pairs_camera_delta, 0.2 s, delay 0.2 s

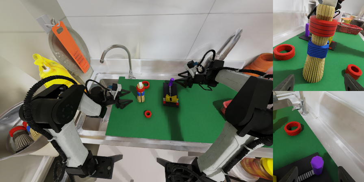R 277 -88 586, -74 -17 66, 56 -69 45, 60. L -43 34 552, 97 -18 15, 23 69 -69, 73. Camera 556, -3 -56 -83

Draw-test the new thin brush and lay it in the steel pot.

R: position x=-7 y=+8 z=+22 rotation rx=+0.0 ry=-1.9 rz=-0.6 grip=-1 | L: position x=+20 y=-17 z=-8 rotation rx=+9.9 ry=+2.1 rz=+2.1 grip=-1
